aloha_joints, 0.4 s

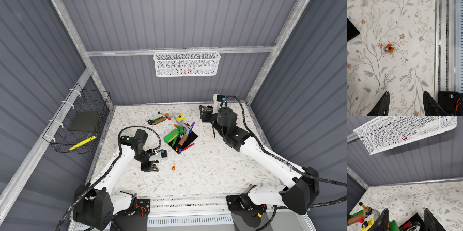R joints 34 77 66 -1 16 24, 392 -99 339, 94 29 -19, 21 -91 -34, 47. L joints -17 72 55 -70 31 68, 166 165 135, -11 -50 -86, -99 -5 15, 46. Camera -118 74 898, 64 -1 -77, -3 -100 -1
[-0.289, 1.255, 0.952, -1.225, 0.539, 1.179, 0.49, 0.593, 1.345, 1.148, -0.013, 0.285, 0.413, 0.51]

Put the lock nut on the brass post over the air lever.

[-0.202, 1.562, 0.889, -0.978, 0.853, 1.601, 0.50, 0.593, 1.345, 1.148, -0.013, 0.285, 0.413, 0.51]
